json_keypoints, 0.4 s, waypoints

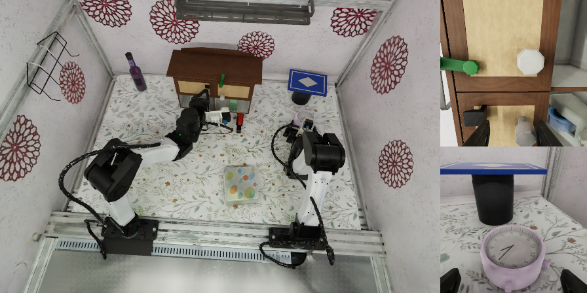R 465 -365 43, 95 -29 -12, -30 -96 0, 93. L 456 57 222, 98 -20 -5, -5 1 -100, 44. Camera -122 -21 935, 46 1 -89, 5 -100 1
{"right": {"points": [351.6, -329.6, 57.3, 482.2, -310.8, 42.9, 448.6, -419.0, 43.1]}, "left": {"points": [338.5, 80.6, 228.2, 454.4, 56.9, 190.2, 457.5, 56.4, 254.6]}}

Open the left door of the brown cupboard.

{"right": {"points": [350.8, -329.1, 57.0, 481.4, -310.5, 42.1, 447.6, -418.8, 42.8]}, "left": {"points": [342.8, 83.2, 221.5, 458.2, 60.8, 184.7, 462.2, 59.5, 240.2]}}
